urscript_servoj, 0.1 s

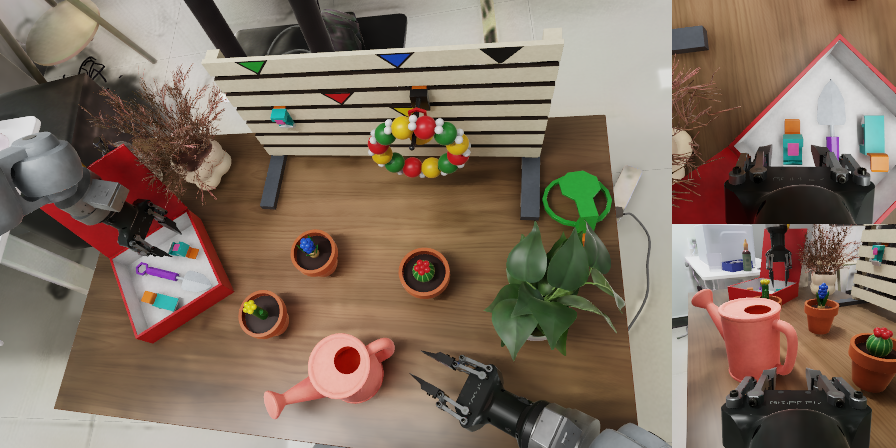R joints -60 13 -41 114 32 23 -7, 251 -101 72, 39 84 -37, 91 -42 0, 35. L joints -35 -28 108 -83 -23 2 54, 446 395 51, -2 -15 -99, -99 17 0, 47. Camera 162 -186 857, 36 28 -89, 11 -96 -26
servoj([-1.0550, 0.2289, -0.7113, 1.9883, 0.5562, 0.4003, -0.1164]) # right
rq_move(167) # right
servoj([-0.6089, -0.4935, 1.8872, -1.4490, -0.3973, 0.0286, 0.9508]) # left
rq_move(136) # left

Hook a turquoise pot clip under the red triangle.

rq_move(165) # right
servoj([-0.5858, -0.5025, 1.8885, -1.4401, -0.4000, 0.0279, 0.9309]) # left
rq_move(140) # left
